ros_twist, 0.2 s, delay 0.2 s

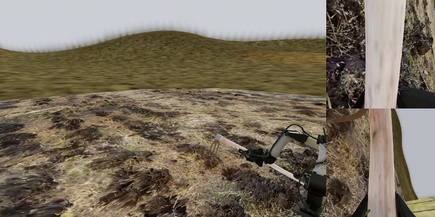R 514 -51 209, 78 -62 -5, -18 -31 93, 35. L 106 -106 87, 48 -66 -57, -11 -69 71, 30. Camera -155 1408 876, 75 -62 -20, -64 -77 0

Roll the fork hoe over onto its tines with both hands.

right_twist: {linear: {x: -0.001, y: 0.000, z: 0.003}, angular: {x: 0.02, y: -0.03, z: 0.00}}
right_gripper: {position: 0.000}
left_twist: {linear: {x: -0.002, y: 0.000, z: 0.001}, angular: {x: 0.00, y: 0.00, z: 0.00}}
left_gripper: {position: 0.027}
